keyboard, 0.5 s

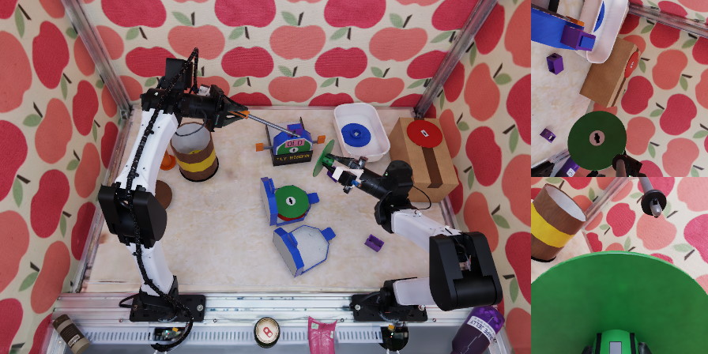R 185 730 487, -83 3 56, 38 -71 60, 26. L -56 636 579, 85 45 28, 31 -86 41, 20. Camera 963, 1 86 51, 100 -1 0

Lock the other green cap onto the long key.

R> a21 r6 w17 i9 q8 j2 x26 L> w1 x20
